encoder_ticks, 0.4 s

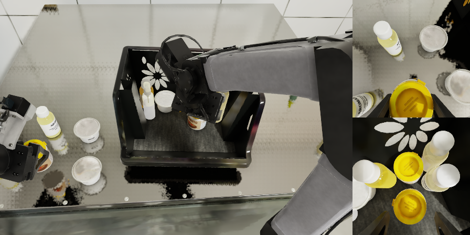R joints 28 94 59 -34 29 51, 346 -135 83, 49 -28 -83, -48 -88 1, 61. L joints 19 52 28 -31 24 33, 241 248 91, 61 -21 -76, -34 -94 -2, 52. Camera -74 3 556, 63 -12 -76, -12 -99 5
2361,3117,2721,1659,2375,2625,61,2264,2638,2363,1695,2322,2419,52

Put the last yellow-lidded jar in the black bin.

2372,2912,2728,1446,2391,2657,60,1972,2562,2486,1533,2115,2122,11
